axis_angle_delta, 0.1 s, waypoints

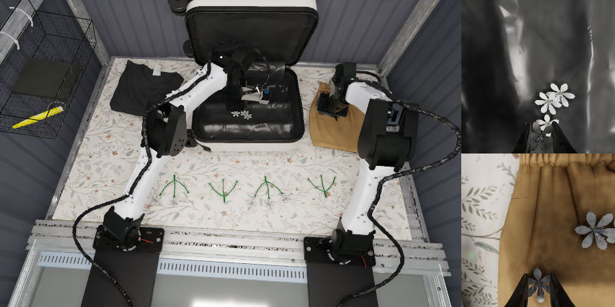R 491 -308 33, 38 4 -93, -13 -99 -10, 22. L 466 -4 72, 19 -25 -95, -98 1 -20, 22. Camera -144 1 862, 47 2 -88, 6 -100 0

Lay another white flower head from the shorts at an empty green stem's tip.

right position: 0.0 0.2 0.8; rotation: -0.95 0.22 -0.23 0.7; gripper: 1.9
left rotation: -0.20 -0.95 0.22 0.4; gripper: 1.8
